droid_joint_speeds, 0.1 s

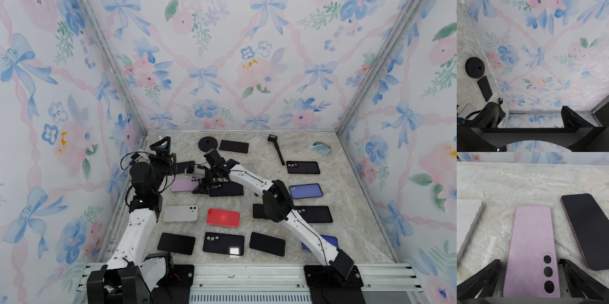R joints 46 166 150 -34 -35 -35, 387 243 13, -6 77 -63, 100 7 0, 91. L joints 7 60 34 26 19 -90, 374 295 301, 98 -21 0, 0 0 100, 91. Camera -117 75 885, 63 0 -78, 0 -100 0

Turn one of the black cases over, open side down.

[-0.02, -0.32, -0.13, -0.21, -0.01, -0.02, 0.00, 0.00, 0.00, 0.00, 0.00, 0.00, 0.00, 0.00]
